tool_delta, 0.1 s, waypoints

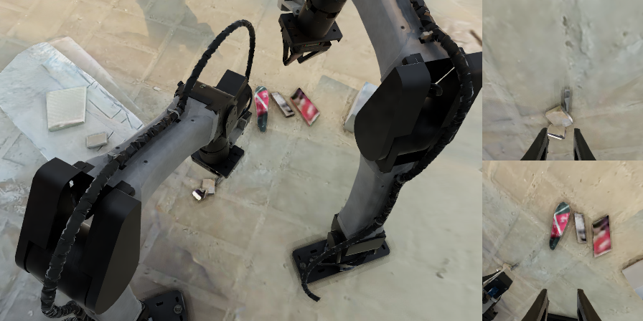R 112 493 423, -18 98 2, 93 17 32, 29. L -43 631 246, 0 100 0, 84 0 -55, 26. Camera 697, 2 92 38, 100 -2 0

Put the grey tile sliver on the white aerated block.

R500500500500500501501 L501504514499500501499
